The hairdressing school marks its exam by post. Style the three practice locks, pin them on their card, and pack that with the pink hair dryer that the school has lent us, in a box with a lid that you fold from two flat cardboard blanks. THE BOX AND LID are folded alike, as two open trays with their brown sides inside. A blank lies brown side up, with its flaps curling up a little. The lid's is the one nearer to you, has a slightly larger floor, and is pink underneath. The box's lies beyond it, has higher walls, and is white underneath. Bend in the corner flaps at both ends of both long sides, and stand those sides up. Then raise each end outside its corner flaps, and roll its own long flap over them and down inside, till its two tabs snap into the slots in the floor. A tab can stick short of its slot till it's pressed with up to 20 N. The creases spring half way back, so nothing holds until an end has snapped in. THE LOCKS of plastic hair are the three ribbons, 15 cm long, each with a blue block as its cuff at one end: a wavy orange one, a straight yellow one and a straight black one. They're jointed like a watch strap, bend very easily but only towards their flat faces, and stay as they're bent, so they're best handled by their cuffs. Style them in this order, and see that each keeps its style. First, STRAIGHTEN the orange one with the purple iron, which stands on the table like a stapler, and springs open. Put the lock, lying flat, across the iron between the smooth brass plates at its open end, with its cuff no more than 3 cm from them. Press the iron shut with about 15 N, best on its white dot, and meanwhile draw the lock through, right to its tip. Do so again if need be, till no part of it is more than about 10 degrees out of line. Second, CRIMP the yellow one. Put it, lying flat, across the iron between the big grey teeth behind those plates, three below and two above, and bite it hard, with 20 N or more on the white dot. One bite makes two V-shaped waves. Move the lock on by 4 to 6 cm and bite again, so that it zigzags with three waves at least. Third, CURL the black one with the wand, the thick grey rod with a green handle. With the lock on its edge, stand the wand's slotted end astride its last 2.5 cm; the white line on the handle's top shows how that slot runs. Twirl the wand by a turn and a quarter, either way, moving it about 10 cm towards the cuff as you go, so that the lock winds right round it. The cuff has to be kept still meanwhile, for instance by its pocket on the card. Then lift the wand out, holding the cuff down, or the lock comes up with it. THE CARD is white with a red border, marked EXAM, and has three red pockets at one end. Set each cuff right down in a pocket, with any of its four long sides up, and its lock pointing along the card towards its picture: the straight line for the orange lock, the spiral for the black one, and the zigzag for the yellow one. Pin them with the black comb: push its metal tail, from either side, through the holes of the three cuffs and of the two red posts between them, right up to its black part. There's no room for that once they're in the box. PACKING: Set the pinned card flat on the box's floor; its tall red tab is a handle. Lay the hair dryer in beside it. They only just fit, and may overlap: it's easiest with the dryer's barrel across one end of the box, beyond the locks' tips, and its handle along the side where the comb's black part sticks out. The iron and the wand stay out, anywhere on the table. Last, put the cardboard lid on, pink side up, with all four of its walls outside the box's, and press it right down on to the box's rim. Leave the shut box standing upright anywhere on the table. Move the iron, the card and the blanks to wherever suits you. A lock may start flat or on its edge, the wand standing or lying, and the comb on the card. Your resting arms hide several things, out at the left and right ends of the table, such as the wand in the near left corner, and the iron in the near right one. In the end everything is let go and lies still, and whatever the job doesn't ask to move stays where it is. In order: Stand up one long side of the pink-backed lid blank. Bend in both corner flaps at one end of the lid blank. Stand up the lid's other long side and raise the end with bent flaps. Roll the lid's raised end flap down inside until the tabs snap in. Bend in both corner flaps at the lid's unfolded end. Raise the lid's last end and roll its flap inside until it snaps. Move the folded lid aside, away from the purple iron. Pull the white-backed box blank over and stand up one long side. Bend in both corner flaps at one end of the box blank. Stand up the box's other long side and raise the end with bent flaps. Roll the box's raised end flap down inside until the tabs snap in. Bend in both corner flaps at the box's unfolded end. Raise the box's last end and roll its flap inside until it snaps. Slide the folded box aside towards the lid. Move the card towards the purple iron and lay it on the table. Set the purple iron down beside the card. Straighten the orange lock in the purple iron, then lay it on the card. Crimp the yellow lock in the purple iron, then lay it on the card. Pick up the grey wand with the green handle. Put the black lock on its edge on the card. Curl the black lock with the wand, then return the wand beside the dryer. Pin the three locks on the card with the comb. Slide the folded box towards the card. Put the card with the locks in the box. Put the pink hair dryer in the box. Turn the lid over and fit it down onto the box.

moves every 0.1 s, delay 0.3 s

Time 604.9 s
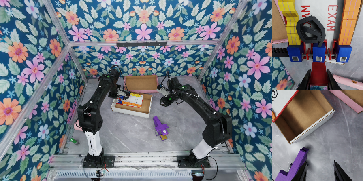C552 R544687367466590526570507571048 L460686383505597522479523405027

R494481501514483508500 L498511504
R493479503514483508500 L498511504
R493479503516482508500 L498511504
R493480502517481508500 L498510504
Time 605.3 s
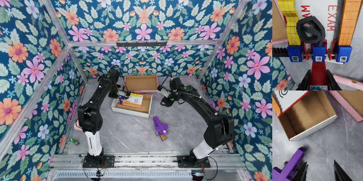C552 R545687368461588527562503579048 L460686383505597522479523405027

R494479502519481508505 L498510503
R493477503520480508505 L499507501
R493477504522480509500 L500504500
R492476504522480509500 L500504499
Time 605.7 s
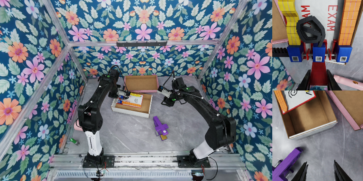C552 R546685369455584531549494587051 L460688384505597522479522405027

R492477503523480509500 L500504499
R491475504524480508500 L500504499
R491475503526480508500 L500504499
R491474503527480509500 L500504499
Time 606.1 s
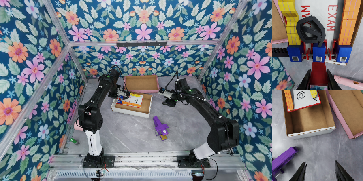C552 R546684370448577536537482591052 L460688384505597522479523405027

R492473503527480509506 L500504499
R491472504528480509506 L500504499
R491472503529480509500 L500504499
R491472502530479509500 L500504499
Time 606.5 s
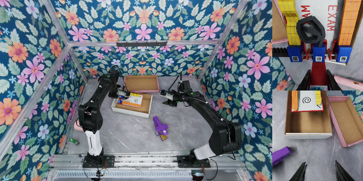C552 R546683371440569541524467591056 L460688384505597522479523405027

R491471501531480509500 L500504499
R491470502532480509500 L500503499
R491470500533480508500
R491468500534480508500
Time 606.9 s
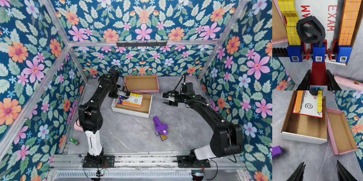C552 R546681373433559545515452586058 L459689384505598522479522405027

R492468499534480508505
R492468498534480508505
R493469498534480508500
R493471497533480508500
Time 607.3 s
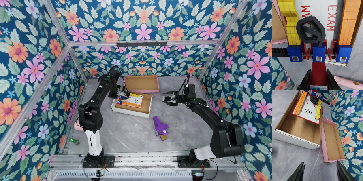C552 R545679374424545547506433574060 L460689384505598521479522405027

R493475497532480507500
R494479496531480507500
R495483494524484505500
R496484492518488504500
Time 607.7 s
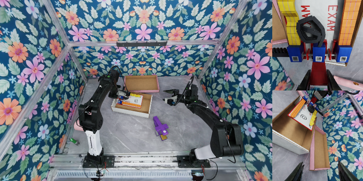C552 R544674375416529546501416555062 L460689384505598521479522405027

R496485492513491503500
R497488492509492502500
R498492492506494502500
R499494492505494502500
